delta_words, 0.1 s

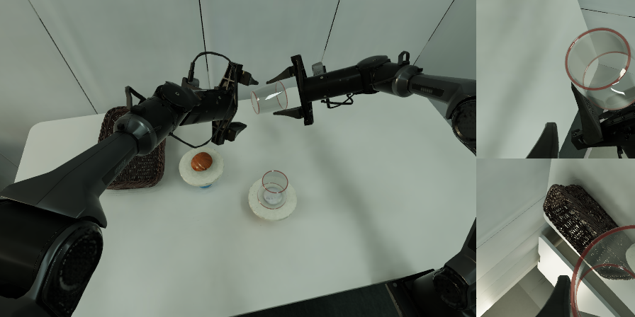R 95 486 518, -85 48 21, 25 73 -64, 71. L 16 431 439, 57 55 61, 24 -82 52, 91. Camera 711, 0 83 56, 100 0 0

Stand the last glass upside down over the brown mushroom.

R left 2 up 10 near 9 tipnear 6 cw 2 tipleft 6 close 14 L left 3 up 5 away 6 ccw 1 tipright 3 open 1
